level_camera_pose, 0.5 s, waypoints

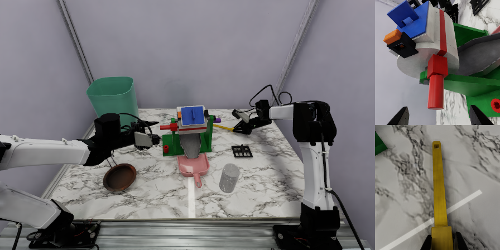R 286 613 704, -65 68 33, 50 6 86, 20. L -121 442 494, 78 21 58, 7 90 -42, 61. Camera 636, 1 64 77, 100 -1 0
R571653426435568533550506586020 L470611373578521558507590458061

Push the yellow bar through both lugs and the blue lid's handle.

R571643428434565538550500587000 L470610373578521558507590458060
